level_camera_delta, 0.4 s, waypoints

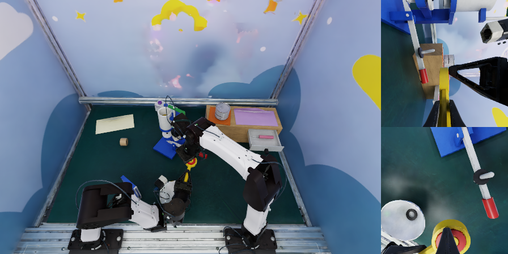R 2 704 413, -13 98 16, 78 0 62, 0. L 2 726 347, 22 1 98, 2 -100 1, 13. Camera 880, 2 77 63, 100 -2 0

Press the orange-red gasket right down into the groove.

R501516499496500496500 L501496499500500498487
